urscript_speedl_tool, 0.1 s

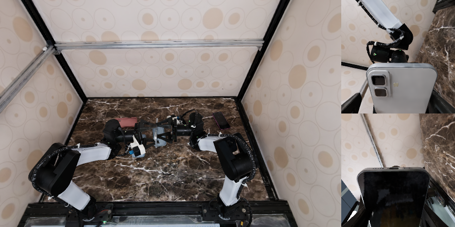R -60 666 445, -100 1 -1, 1 96 -27, 71. L -75 649 412, 100 -1 6, 3 97 -25, 94. Camera 885, 0 77 64, 100 0 0

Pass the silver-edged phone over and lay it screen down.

speedl(in_tool([0.000, 0.000, 0.000, 0.00, 0.00, 0.00]), a=5) # right
rq_move(95) # right
speedl(in_tool([0.000, 0.000, 0.000, 0.00, 0.00, 0.00]), a=5) # left
rq_move(10) # left
